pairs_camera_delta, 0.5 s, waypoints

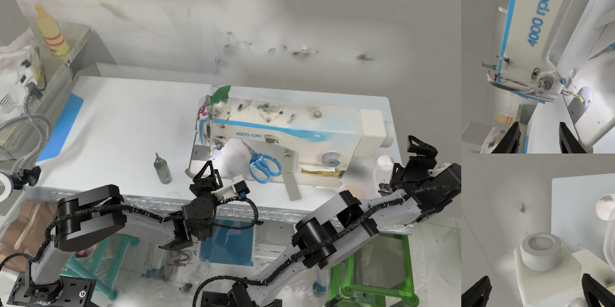R 464 -1 922, 7 -64 76, -8 76 65, 93. L -52 43 968, 10 -82 57, 36 56 74, 42. Camera 931, 0 -56 -83

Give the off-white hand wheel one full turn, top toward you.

R: position x=+0 y=-8 z=-18 rotation rx=+0.7 ry=+2.7 rz=-1.0 grip=+1 | L: position x=+0 y=+0 z=+0 rotation rx=-0.1 ry=+0.3 rz=-0.4 grip=+1
